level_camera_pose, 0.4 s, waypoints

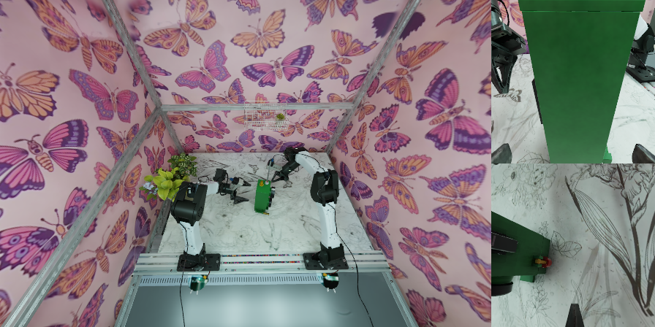R 167 786 528, -65 73 -22, 8 35 93, 0. L 10 753 427, 98 10 -14, -15 1 -99, 92. Camera 889, 0 76 65, 100 0 0
R542696382435573478508535593000 L502688357598510486485501401092

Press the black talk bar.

L502685356598507484483501401092
